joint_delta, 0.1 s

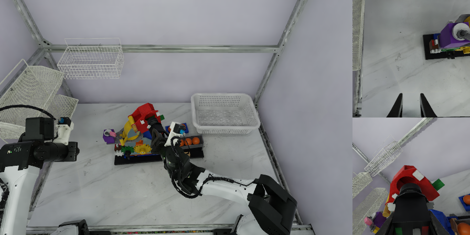R joints 55 86 49 36 33 35, 331 13 275, 93 37 -2, 30 -77 -56, 40. L joints 7 63 79 -75 4 5, 249 324 267, 52 -1 -85, 0 -100 1, 22. Camera -120 -41 891, 65 -2 -76, -2 -100 1

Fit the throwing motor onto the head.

R492509518499482500460 L500500500500500500499
